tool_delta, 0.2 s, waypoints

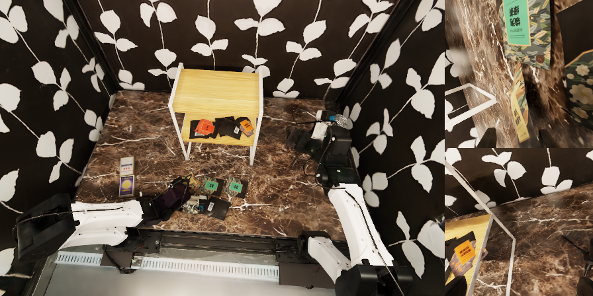R 274 632 450, -17 42 89, 93 37 1, 94. L -136 841 333, 24 64 73, -21 77 -60, 34. Camera 890, 1 85 52, 100 -1 0

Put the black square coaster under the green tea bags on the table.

R500500500500500500500 L501496478499500500512
